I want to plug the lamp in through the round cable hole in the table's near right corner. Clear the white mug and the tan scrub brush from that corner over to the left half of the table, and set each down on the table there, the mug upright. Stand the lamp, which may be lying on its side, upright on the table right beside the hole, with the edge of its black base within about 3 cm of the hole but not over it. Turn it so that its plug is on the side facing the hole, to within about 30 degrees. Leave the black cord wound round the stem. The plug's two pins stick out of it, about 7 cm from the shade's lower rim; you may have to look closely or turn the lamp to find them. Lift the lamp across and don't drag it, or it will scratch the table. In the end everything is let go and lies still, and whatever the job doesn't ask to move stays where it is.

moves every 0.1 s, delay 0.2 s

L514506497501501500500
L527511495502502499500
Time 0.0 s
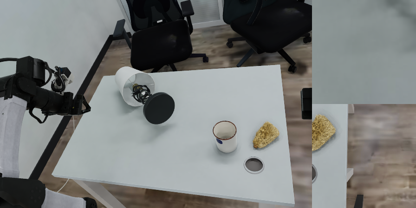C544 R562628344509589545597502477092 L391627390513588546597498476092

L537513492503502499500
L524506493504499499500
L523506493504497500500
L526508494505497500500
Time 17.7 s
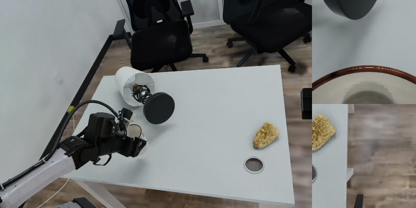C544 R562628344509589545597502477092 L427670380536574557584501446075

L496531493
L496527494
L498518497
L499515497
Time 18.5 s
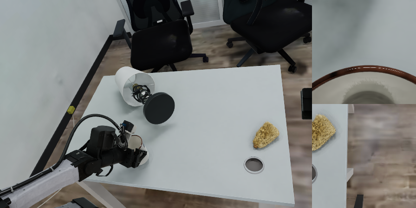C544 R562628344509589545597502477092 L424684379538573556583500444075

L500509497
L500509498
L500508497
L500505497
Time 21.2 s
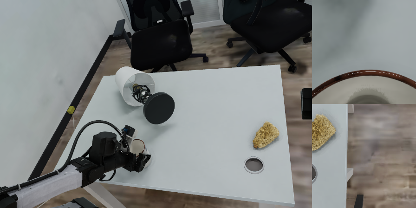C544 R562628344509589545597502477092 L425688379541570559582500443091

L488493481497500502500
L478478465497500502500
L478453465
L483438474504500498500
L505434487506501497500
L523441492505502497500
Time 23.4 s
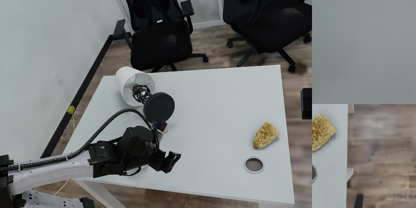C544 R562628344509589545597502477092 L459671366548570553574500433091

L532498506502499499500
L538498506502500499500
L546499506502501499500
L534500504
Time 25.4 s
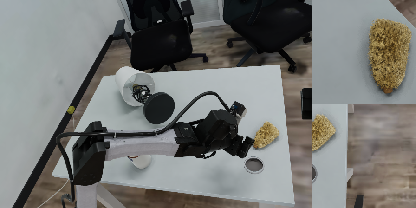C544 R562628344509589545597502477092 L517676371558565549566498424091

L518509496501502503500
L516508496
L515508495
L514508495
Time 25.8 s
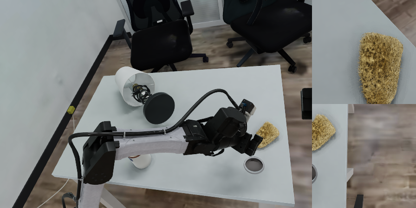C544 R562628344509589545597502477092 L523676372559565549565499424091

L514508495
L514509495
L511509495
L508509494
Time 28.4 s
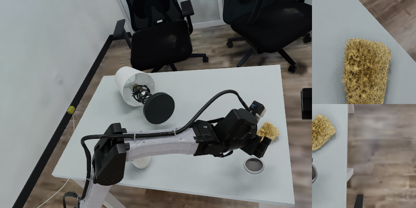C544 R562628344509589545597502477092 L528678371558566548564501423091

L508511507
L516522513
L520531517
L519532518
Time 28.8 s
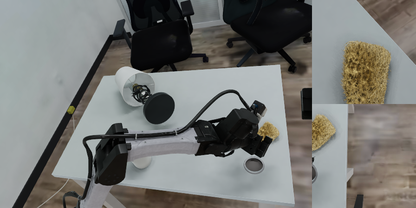C544 R562628344509589545597502477092 L530679371558566548564501423091

L517524519
L515515520
L512510520500501497500
L509508517
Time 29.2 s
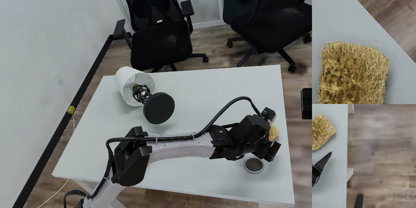C544 R562628344509589545597502477092 L536691374556567548563503423091

L508507514
L507506513
L506505512
L504506512
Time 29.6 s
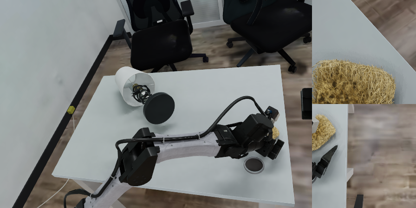C544 R562628344509589545597502477092 L540694377557566549563503423091

L503507512
L503508512
L501507511
L500506509
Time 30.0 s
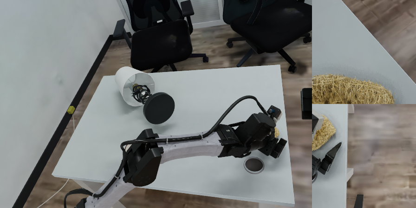C544 R562628344509589545597502477092 L543696378558565549563502422091

L498503508
L498502508
L498501507
L498501508
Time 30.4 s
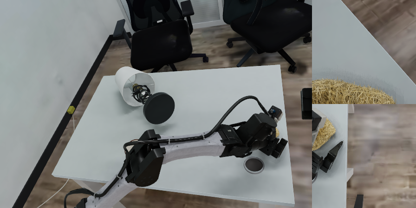C544 R562628344509589545597502477092 L543697379558565549563502422091

L498502508
L497502508
L497503507
L497503507
L497503507
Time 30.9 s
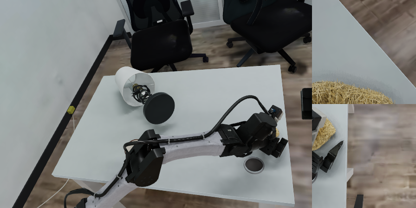C544 R562628344509589545597502477092 L544696379558565549563502422091

L497503507
L497503507
L497503507
L497503507
L498503504
L499503500
L500503498
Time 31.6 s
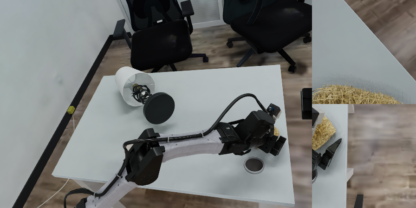C544 R562628344509589545597502477092 L543697381558565548563501422091

L500502498
L500503498
L500502499
L500502499
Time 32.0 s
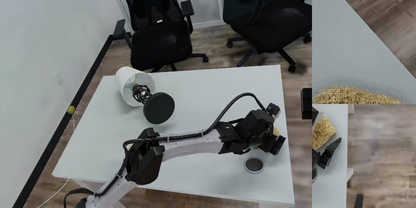C544 R562628344509589545597502477092 L543697381559566547563500422091

L500502499
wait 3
L500501499500500500495
L500501499500500500495
L500501499500500500490
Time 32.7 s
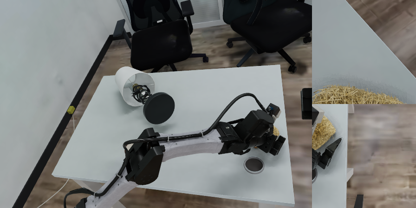C544 R562628344509589545597502477092 L543697381558566547563501422090

L500501499500500500490
L500501499500500500490
L500501499500500500490
L500501499500500500490
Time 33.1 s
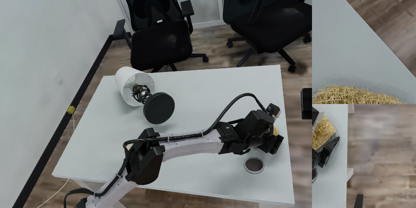C544 R562628344509589545597502477092 L543697381558566547563501422077

L499501499500500500490
L500501499500500500490
L499501499500500500490
L499501499500500500490
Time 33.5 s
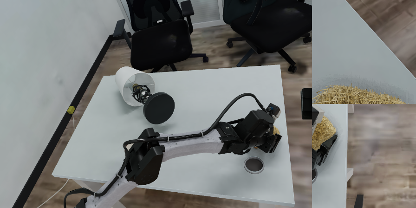C544 R562628344509589545597502477092 L543697381559566547563501422062

L499501499500500500490
L499501499500500500490
L499502499500500500490
L499502499500500501490
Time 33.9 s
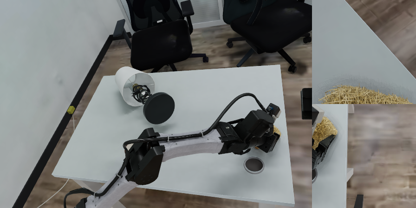C544 R562628344509589545597502477092 L543697381559566547563500422052

L499501499500500501495
L499501499500500501495
L499477499500500501495
L498453499500500501505
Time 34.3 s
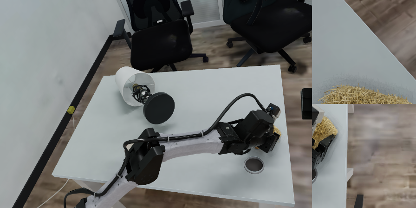C544 R562628344509589545597502477092 L543697381559565548563500422051

L490432497
L486414496502499495500
L491418498503499492500
L483426497503498491500
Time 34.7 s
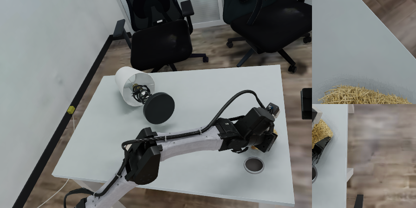C544 R562628344509589545597502477092 L539694380553571546562504422051

L472446494502498494500
L462459492501497497500
L472463496502497496500
L471458497502497495500
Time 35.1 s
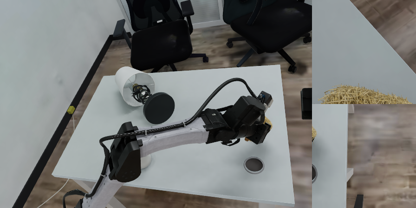C544 R562628344509589545597502477092 L533679378556569547563502422051

L467457497502496495500
L459456496502495495500
L470457499503495494500
L468458500503495494500
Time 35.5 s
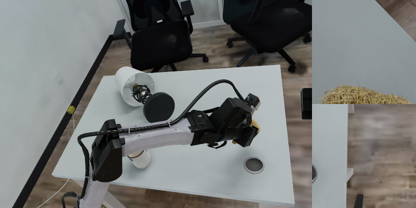C544 R562628344509589545597502477092 L521674375554570546563503422051

L464462499502495495500
L457463498502494496500
L467463501502494495500
L466463500502494495500
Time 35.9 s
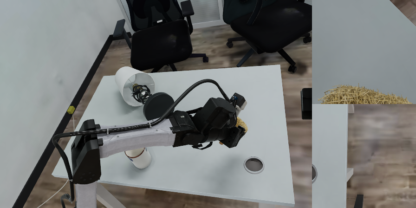C544 R562628344509589545597502477092 L513668373555569547563503423051

L461467498502494496500
L454468496502494497500
L464470499502495496500
L464469499502495496500
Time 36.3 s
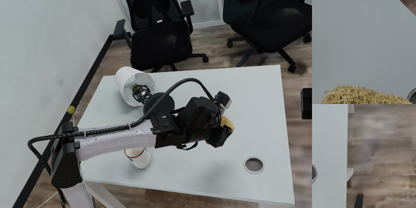C544 R562628344509589545597502477092 L503662371555568548565502424051

L460472498501494497500
L454472495501494498500
L464472498502495497500
L464472498502495496500
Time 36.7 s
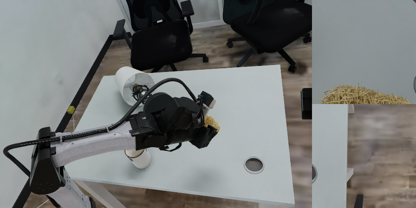C544 R562628344509589545597502477092 L490656369554568549566502425051

L460476497502494498500
L453476495501494498500
L464475498502495497500
L464475498502494497500
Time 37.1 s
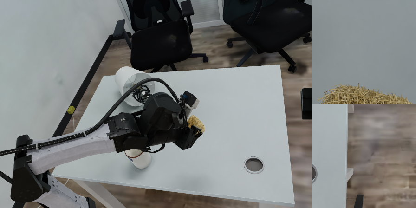C544 R562628344509589545597502477092 L481651368554568550567502426051

L461479496501495498500
L454479495501494498500
L464478498502495497500
L464480498502495497500
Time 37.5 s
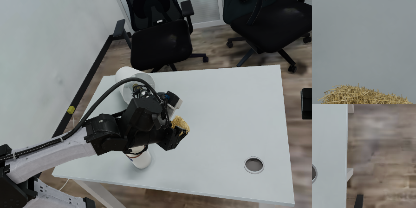C544 R562628344509589545597502477092 L470645366553568551569502427052

L459486497501495498500
L452487496501495499500
L464486497501496498500
L465490498501497498500
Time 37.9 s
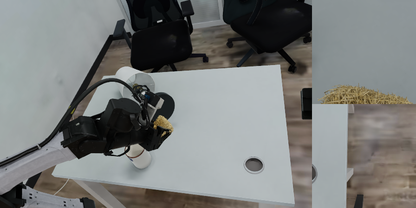C544 R562628344509589545597502477092 L459641365551567554572501430052

L461497498
L453499497501498500500
L465495496
L467500498501500499500
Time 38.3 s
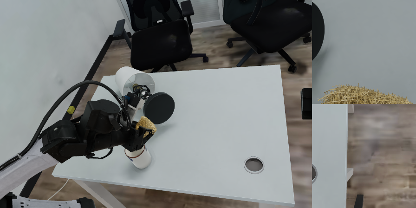C544 R562628344509589545597502477092 L444638366549566557575500434052

L465509501500499500500
L458513501
L470508498
L474510498500503500500
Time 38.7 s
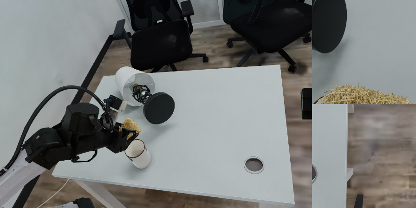C544 R562628344509589545597502477092 L434639368547565559578500438052

L473516500500503500500
L468522503500501500500
L479514500500504500500
L484514501501505499500
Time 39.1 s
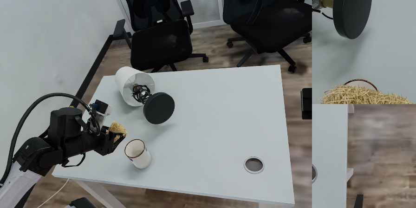C544 R562628344509589545597502477092 L422644370544565562581500442052

L483518504502505499500
L478525506502504499500
L486516503502505499500
L489516503502506498500
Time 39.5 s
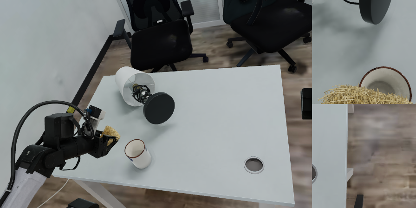C544 R562628344509589545597502477092 L412651374541567562583500445052

L487518506503505498500
L481526509502503499500
L489519505502505499500
L489519506502505499500
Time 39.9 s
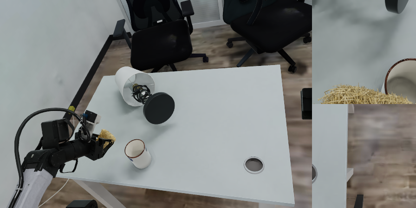C544 R562628344509589545597502477092 L405659378540566563585500447052

L486520508503504498500
L481527510501502498500
L489521505501503499500
L489519506502504499500
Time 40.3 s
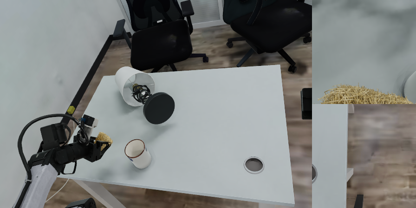C544 R562628344509589545597502477092 L397667382539566564585500448052

L486522508502503499500
L481526510502502499500
L489522505501503498500
L495524502501503498500
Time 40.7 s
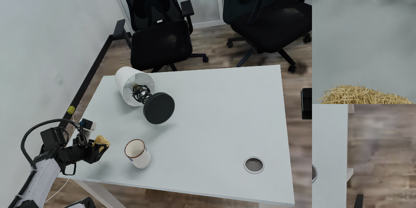C544 R562628344509589545597502477092 L391676386538566565586500449052

L499523502503503499500
L500528499501502498500
L500525497
L501517498
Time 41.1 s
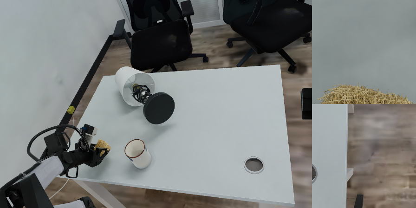C544 R562628344509589545597502477092 L387686389539566564586500449052

L502512498
L503510498
L504509498
L504508498
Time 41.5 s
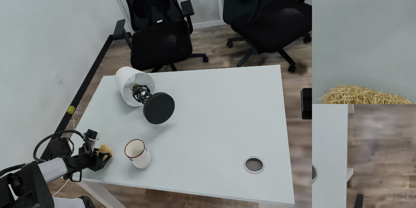C544 R562628344509589545597502477092 L386694389539566564586499449052

L503507498
L504506498
L504506498
L504505498
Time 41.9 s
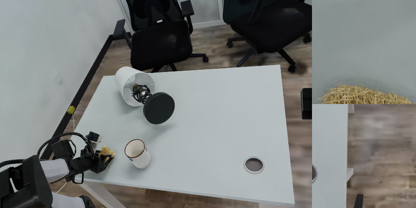C544 R562628344509589545597502477092 L386697389539567564586499448052

L503504496
L503504495
L503503495
L503503495
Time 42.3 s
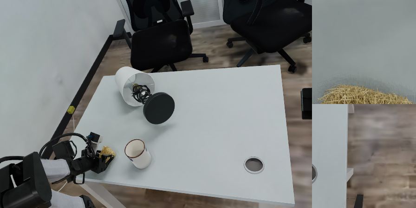C544 R562628344509589545597502477092 L387697389539565565585500448052

L503503495
L503503495
L503503495
L503502495
L503502495
L503502495
L503503495
L503503495
L503502495
L502502496
L502502496
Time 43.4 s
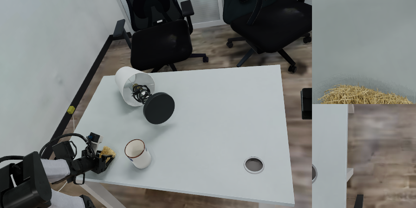C544 R562628344509589545597502477092 L387698389540565565585499447052

L502502496
L502502496
L502502496
L502502496
L502502496
L502502496
L502502497
L501502497
L501502498
L500502498
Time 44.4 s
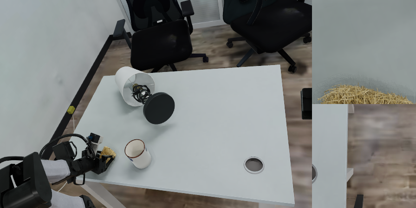C544 R562628344509589545597502477092 L387698389541565565585499447052

L500502498499500500540
L501502498499500500540
L499499501500500500521
L497499502
L497499502
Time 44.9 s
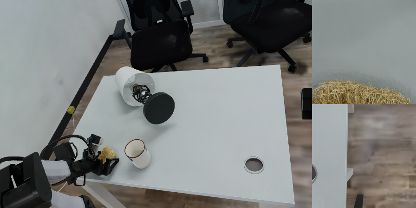C544 R562628344509589545597502477092 L388698387542565564585498447090

L497499502
L491479491
L484460479
L483444487501499498495
L484433507505501496495
L492440525505501492490
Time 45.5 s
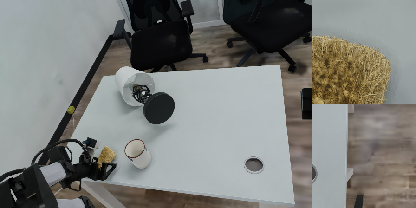C544 R562628344509589545597502477092 L386695378543570557586487451090

L499454531502500488492
L506467532496499483500
L510471532493497480500
L512471533492497479500
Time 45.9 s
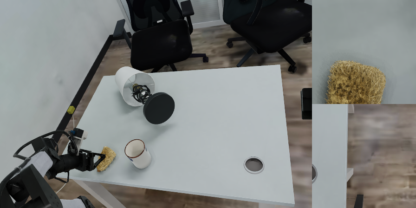C544 R562628344509589545597502477092 L384681383551567554585473454079

L513471533491496478500
L513472533491496478500
L513473532491496478500
L513476532491496478500
